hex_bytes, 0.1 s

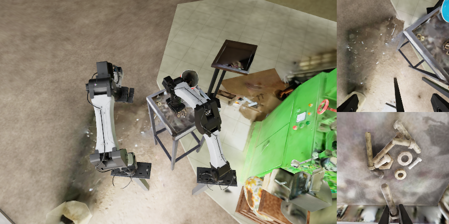R 47 925 533, 2 100 -4, 62 -4 -78, 13. L -213 687 478, 5 88 46, 100 -1 -9, 95. Camera 988, 1 87 50, 100 -1 0

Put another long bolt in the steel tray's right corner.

8A687681B7F27FD891E8D800800800800800800000
